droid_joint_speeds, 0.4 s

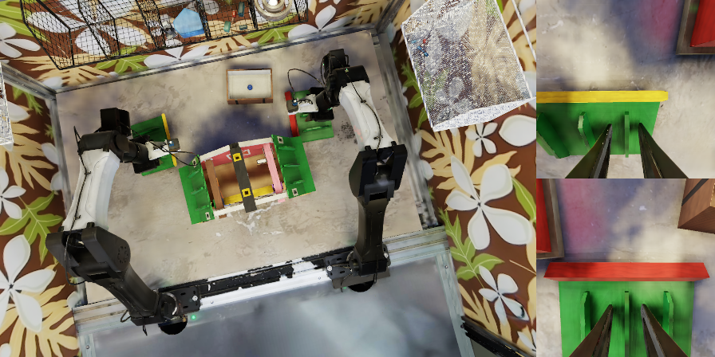R joints -3 146 126 -69 -23 -90, 495 -258 18, 2 38 -93, 100 -4 0, 34. L joints -4 134 110 -65 10 83, 455 245 31, 1 -16 -99, -100 -5 0, 34. Camera 248 -70 867, 8 -2 -100, -21 -98 0

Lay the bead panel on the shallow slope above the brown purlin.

[0.00, -0.01, -0.01, 0.01, 0.00, 0.00, 0.68, 0.00, 0.00, 0.00, 0.01, -0.01, 0.00, 0.67]
